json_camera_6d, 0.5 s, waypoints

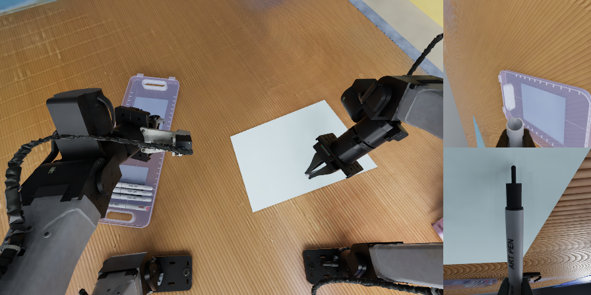R 214 61 510, -44 58 68, 45 80 -39, 11. L -148 -59 477, 22 -43 87, -15 87 47, 11. Camera 560, 1 -36 -93
{"right": {"position": [0.214, 0.061, 0.510], "rotation": [0.776, -0.139, 0.615, 0.455, 0.800, -0.392], "gripper": 0.011}, "left": {"position": [-0.148, -0.059, 0.477], "rotation": [0.964, 0.233, -0.132, -0.147, 0.872, 0.468], "gripper": 0.011}}

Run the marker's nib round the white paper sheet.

{"right": {"position": [0.146, 0.062, 0.500], "rotation": [0.769, -0.041, 0.638, 0.344, 0.867, -0.359], "gripper": 0.009}, "left": {"position": [-0.148, -0.059, 0.477], "rotation": [0.963, 0.233, -0.132, -0.147, 0.872, 0.468], "gripper": 0.000}}
